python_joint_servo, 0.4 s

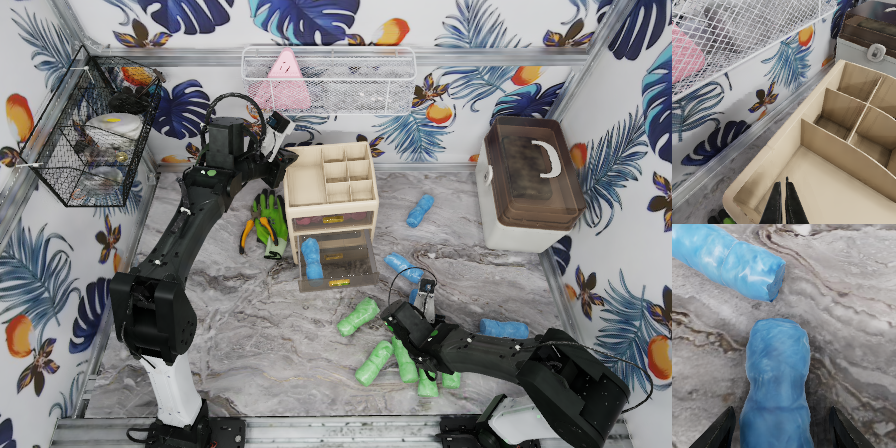R joints 44 84 28 -9 36 48, 261 -187 25, 65 -18 -74, -22 -97 4, 64. L joints -12 111 105 -23 31 19, 530 113 295, 63 -64 -44, -73 -68 -4, 5. Camera -86 26 944, 56 -1 -83, -1 -100 1
right.servo_j([0.776, 1.471, 0.491, -0.152, 0.632, 0.844])
right.gripper.move(0.064)
left.servo_j([-0.203, 1.933, 1.834, -0.405, 0.536, 0.327])
left.gripper.move(0.005)

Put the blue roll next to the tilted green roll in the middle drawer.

right.servo_j([0.780, 1.507, 0.481, -0.087, 0.637, 0.848])
right.gripper.move(0.059)
left.servo_j([-0.201, 1.948, 1.820, -0.463, 0.531, 0.323])
